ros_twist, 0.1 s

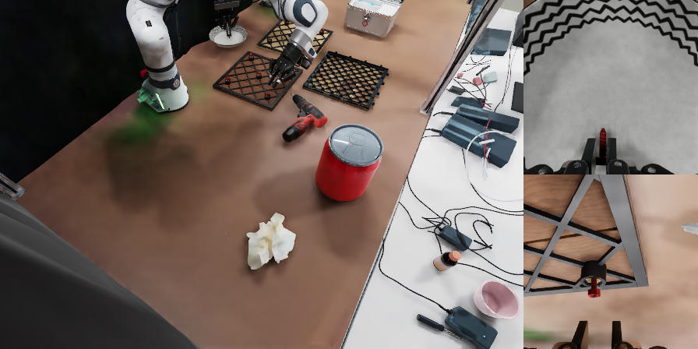R 370 -281 90, -18 -77 -61, 98 -21 -2, 21. L -85 29 25, 19 -17 -97, -65 -76 1, 11. Camera 852 -1149 859, -30 48 -83, 85 52 0

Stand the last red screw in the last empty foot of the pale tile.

right_twist: {linear: {x: 0.142, y: -0.020, z: 0.090}, angular: {x: 0.82, y: 0.08, z: 0.88}}
right_gripper: {position: 0.062}
left_twist: {linear: {x: 0.111, y: 0.033, z: 0.196}, angular: {x: 0.18, y: 0.23, z: 0.35}}
left_gripper: {position: 0.000}
